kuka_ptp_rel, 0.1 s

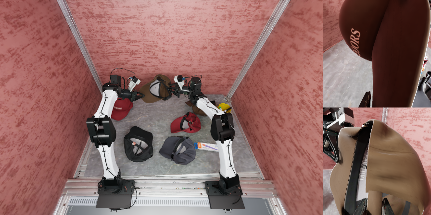R joints 15 135 117 16 -58 -8, 555 9 288, 27 96 -4, 96 -26 12, 16. L joints 4 120 117 -54 58 32, 493 185 269, 32 -84 -44, -82 -48 32, 14. Camera -117 60 890, 63 -1 -77, 1 -100 1

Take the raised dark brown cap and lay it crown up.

R: PTP_REL {A1 0.01, A2 0.05, A3 0.07, A4 -0.01, A5 0.01, A6 0.01}
R: GRIP(0.0)
L: PTP_REL {A1 0.00, A2 0.00, A3 -0.02, A4 0.18, A5 -0.04, A6 0.08}
L: GRIP(0.0)
